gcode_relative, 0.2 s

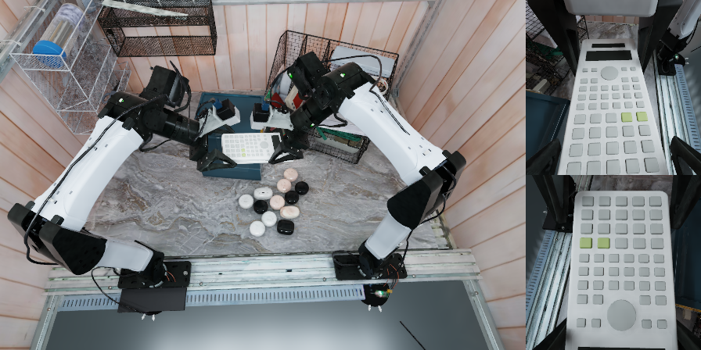R 235 -32 291, -7 66 -75, 100 9 -2, 81. L 222 66 309, 5 -77 -63, -100 -7 1, 97. Camera -180 -6 844, 52 -1 -86, -3 -100 -1

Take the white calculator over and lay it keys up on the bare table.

T1 G91 G1 X0.2 Y-0.2 Z-0.3 A-0.1 B-0.1 C-0.1 S40.0
T2 G91 G1 X0.0 Y-2.1 Z-1.5
